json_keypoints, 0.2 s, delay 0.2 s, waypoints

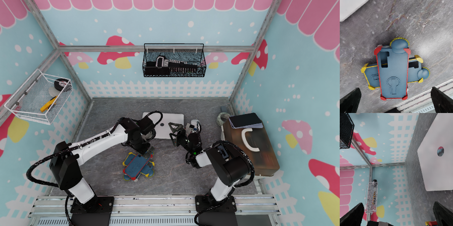R 356 -85 154, 75 66 -9, -8 -5 -100, 99. L 233 72 137, 5 -5 -100, -56 -83 1, 100. Camera -115 -71 896, 63 -1 -78, -1 -100 1
{"right": {"points": [266.3, -164.0, 165.8, 360.8, -82.0, 213.7, 351.0, -87.9, 95.1]}, "left": {"points": [227.2, 77.7, 257.0, 199.6, 22.4, 138.0, 266.8, 121.6, 136.6]}}

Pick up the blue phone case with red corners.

{"right": {"points": [269.8, -161.2, 178.1, 359.6, -80.1, 235.7, 357.0, -80.3, 116.5]}, "left": {"points": [223.1, 81.7, 260.8, 188.7, 32.6, 140.9, 254.3, 132.9, 140.8]}}
